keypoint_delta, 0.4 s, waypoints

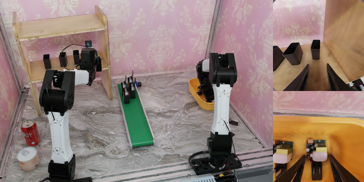R 415 833 1079, 41 91 9, 24 -1 -97, 64. L -225 599 1106, -11 21 97, 99 0 11, 46. Camera 852, 0 58 81, 100 0 0

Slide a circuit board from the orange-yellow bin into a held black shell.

R501500499499499497499499506 L501497501507495500498495501
